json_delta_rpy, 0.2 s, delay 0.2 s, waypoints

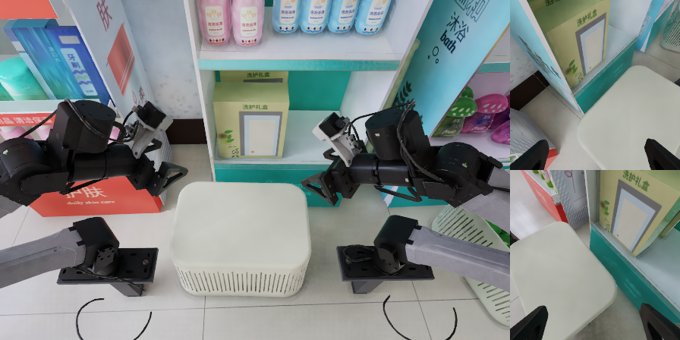R 130 -147 215, 47 63 -62, 79 -61 -3, 91. L 145 160 233, 53 -61 -59, -76 -65 -1, 92. Camera -245 -2 724, 59 -2 -81, -2 -100 2

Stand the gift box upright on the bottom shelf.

{"right": {"position": {"x": 5.4, "y": -1.9, "z": 21.2}, "rotation": {"roll": 1.7, "pitch": -2.8, "yaw": -1.5}, "grip": 1.00}, "left": {"position": {"x": 0.0, "y": 0.1, "z": 0.1}}}
